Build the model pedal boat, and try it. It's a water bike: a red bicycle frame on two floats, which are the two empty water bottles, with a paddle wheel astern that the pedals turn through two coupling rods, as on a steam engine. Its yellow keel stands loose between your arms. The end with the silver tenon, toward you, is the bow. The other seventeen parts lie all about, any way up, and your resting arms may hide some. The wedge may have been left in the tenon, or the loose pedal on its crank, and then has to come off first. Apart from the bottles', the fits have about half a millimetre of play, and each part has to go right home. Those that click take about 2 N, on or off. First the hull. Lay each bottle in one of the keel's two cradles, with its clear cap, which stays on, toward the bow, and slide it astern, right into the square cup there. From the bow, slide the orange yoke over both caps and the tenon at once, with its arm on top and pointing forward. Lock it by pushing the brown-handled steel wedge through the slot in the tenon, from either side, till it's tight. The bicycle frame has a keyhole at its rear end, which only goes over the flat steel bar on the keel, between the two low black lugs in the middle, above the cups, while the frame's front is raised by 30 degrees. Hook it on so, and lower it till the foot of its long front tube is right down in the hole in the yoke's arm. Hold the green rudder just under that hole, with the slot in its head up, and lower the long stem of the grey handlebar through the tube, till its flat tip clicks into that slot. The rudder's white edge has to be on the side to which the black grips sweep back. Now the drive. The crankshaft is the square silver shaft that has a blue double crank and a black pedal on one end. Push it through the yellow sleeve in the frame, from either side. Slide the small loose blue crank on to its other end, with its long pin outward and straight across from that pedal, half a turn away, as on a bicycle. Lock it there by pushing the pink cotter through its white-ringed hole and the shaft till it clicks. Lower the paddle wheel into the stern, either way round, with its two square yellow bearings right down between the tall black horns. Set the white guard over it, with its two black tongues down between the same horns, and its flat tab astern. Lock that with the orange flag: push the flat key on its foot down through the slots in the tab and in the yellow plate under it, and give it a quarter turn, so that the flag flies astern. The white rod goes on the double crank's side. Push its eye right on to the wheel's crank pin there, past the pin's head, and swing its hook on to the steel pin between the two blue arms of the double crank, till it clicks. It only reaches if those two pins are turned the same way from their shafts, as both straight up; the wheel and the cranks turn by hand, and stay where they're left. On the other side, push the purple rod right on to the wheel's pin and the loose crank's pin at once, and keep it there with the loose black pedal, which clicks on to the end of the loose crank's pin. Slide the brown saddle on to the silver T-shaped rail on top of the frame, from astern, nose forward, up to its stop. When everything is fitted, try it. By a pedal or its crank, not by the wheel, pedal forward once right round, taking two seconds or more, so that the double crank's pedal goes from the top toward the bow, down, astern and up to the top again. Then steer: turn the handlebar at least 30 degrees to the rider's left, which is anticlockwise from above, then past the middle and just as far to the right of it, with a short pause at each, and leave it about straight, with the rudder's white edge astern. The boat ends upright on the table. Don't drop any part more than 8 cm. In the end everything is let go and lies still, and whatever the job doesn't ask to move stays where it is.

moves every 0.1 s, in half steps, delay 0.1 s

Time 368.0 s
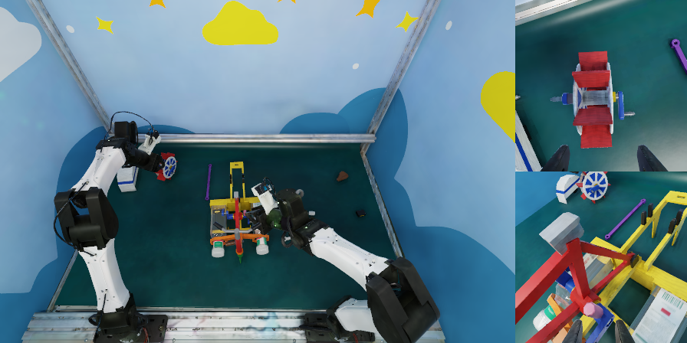C552 R495682351428550548565528570026 L403687408518585549594499467054

L490520503494494500500
L492512502496496499500
L492510501
L492510501
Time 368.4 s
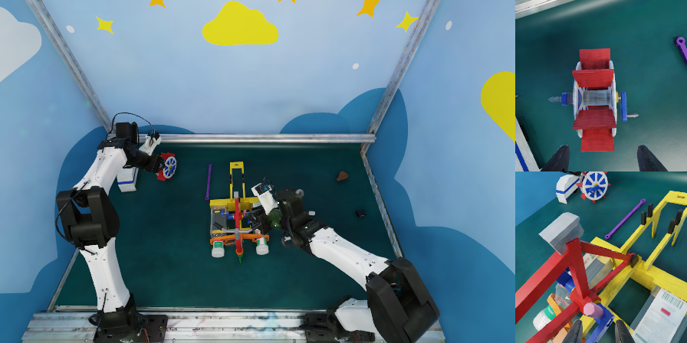C552 R495682351428550548565528570026 L402689409518586548595499468054

L492512501
L495512497
L496512495
L501508496
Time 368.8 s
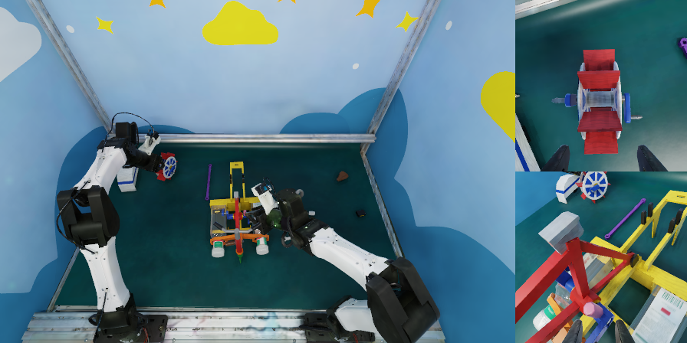C552 R495682351428550548565528570026 L402690409517586548595498469054

L499502496
L499500498
hold
hold
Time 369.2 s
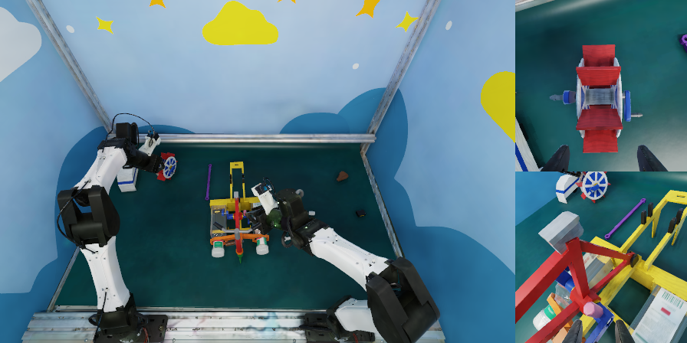C552 R495682351428550548566528570026 L401690409517587547595498469054

hold
L503510510
L503520516503500501500
L504524520
L506526519
L507520516
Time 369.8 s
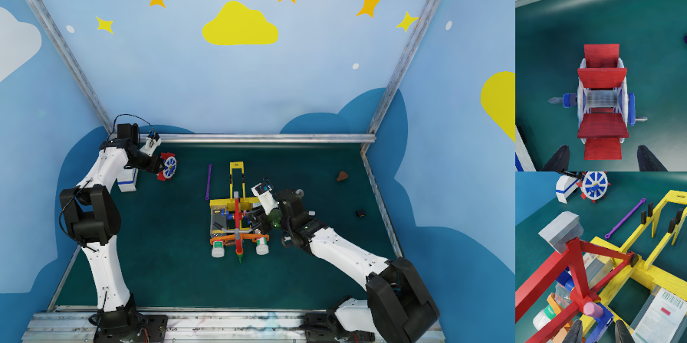C552 R495682351428550548566528570026 L401693410517587546595498470054

L507518516
L507514515
L508518512
L510522511
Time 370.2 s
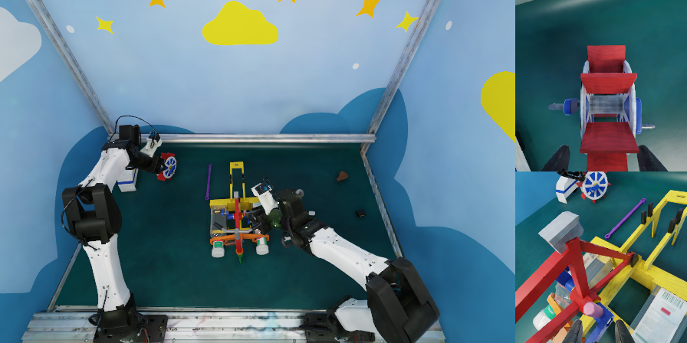C552 R495682351428550548566528570026 L401695412516587547596498470054

L512522511
L511520507
L512516505
L511512503
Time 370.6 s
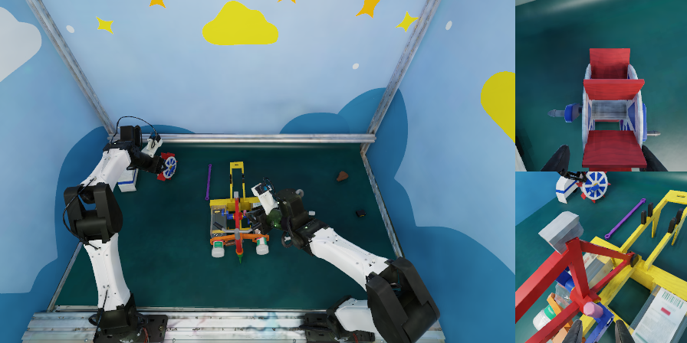C552 R495682351428550548566528570026 L400696413516586548596499471054

L511512503
L511512501
L510512499
L508512498
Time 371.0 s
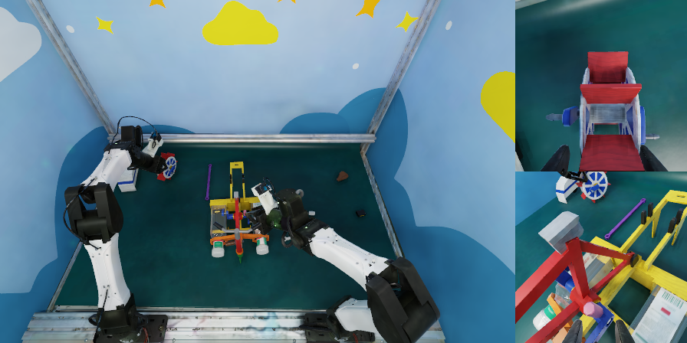C552 R495682351428550548566528570026 L401697413516586549595499470054

L504506499
hold
hold
hold
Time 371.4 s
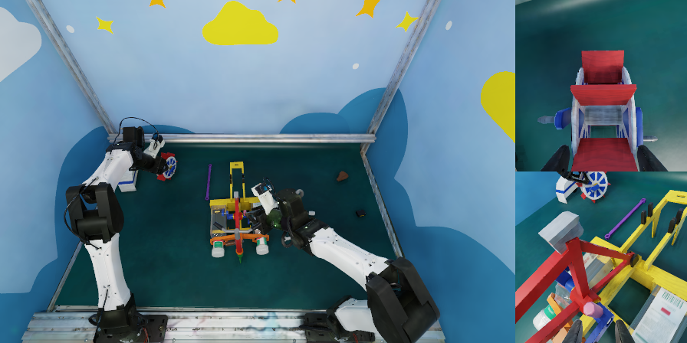C552 R495682351428550548566528570026 L402698413516586548595499470054

hold
hold
L499500498497500499475
L499500498497500499475
L499500498498500501487
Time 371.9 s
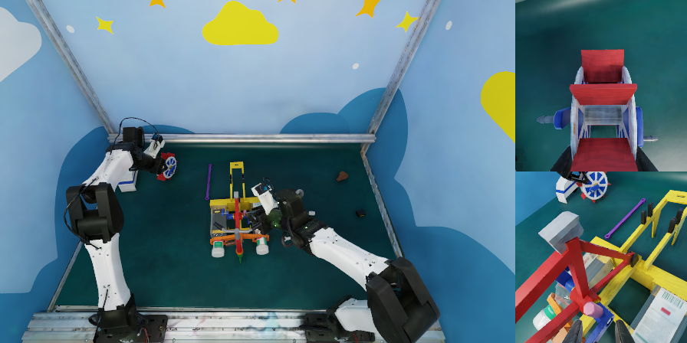C552 R495682351428550548566528570026 L402698413516586548595499470042

L499500498498500501491
L499500498498500501490
L499500498498500501490
hold
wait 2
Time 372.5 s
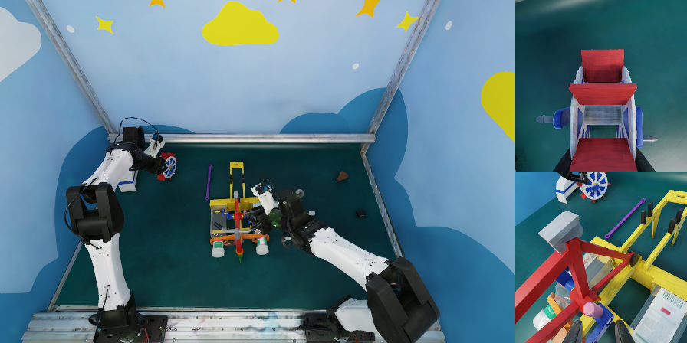C552 R495682351428550548566528570026 L402698413516586548595499470040

hold
R523484512508492512500 L503482491494496500490
R543470522516484524500 L505466484490490501490
R562458535524488522500 L523454486492488502490
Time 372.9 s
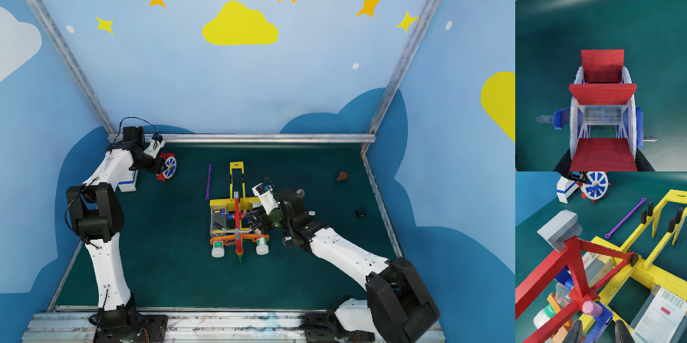C552 R497683352427549547565529570026 L402698413516587546596498471040

R555440535533492517500 L539444496499486504490
R543432530535494510500 L548440505504486505490
R530420528534500500500 L560432510511484507490
R523412531532506489500 L564426511515482508490
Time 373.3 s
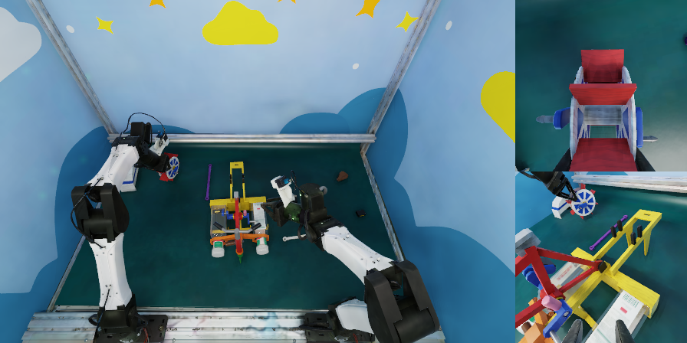C552 R508679359425540553565527571026 L409694411511590542597499475040

R514402536530510484500 L562428509515482508490
R509388535533512485500 L565418506519482506490
R506386525532512488500 L564408509523480505490
R501388515530510488500 L565412506525480505490
